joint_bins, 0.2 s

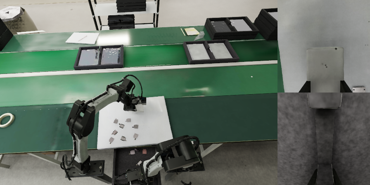R joints 102 103 34 -19 0 13, -47 -59 -69, 0 2 -100, 100 -1 0, 18. L joints -34 116 88 -45 20 59, 339 -16 81, 3 -44 -90, -99 9 -8, 39. Camera -149 -43 958, 57 0 -82, -4 -100 -3

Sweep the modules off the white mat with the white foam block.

128 129 129 127 128 128 0 134 138 136 130 128 131 0
